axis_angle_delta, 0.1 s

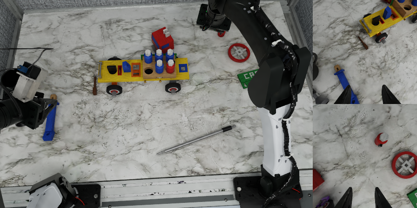R 519 -182 140, 38 -14 -91, -33 -95 1, 32. L 239 312 212, 57 -34 -75, -51 -86 0, 43. Camera -24 27 790, 38 -1 -93, -5 -100 -1

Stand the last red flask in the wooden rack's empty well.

right position: 2.8 -2.9 -0.2; rotation: -0.08 -0.55 -0.83 8.5; gripper: 3.3
left position: 0.0 0.0 0.0; rotation: 0.65 0.63 0.43 0.1
